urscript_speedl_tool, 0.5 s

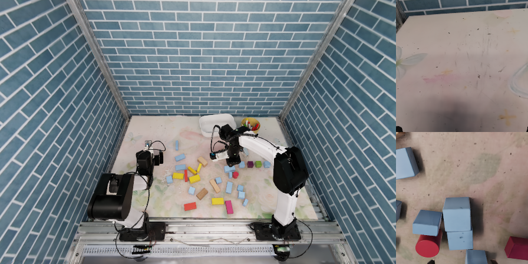R 180 790 440, -1 100 1, -7 -1 100, 41. L -260 787 502, -13 40 91, 99 11 10, 94. Camera 884, 1 77 64, 100 -1 0

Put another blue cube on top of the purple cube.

speedl(in_tool([0.000, 0.001, 0.000, 0.00, 0.00, 0.00]), a=5) # right
rq_move(145) # right
speedl(in_tool([0.000, 0.000, 0.000, 0.00, 0.00, 0.00]), a=5) # left
rq_move(0) # left
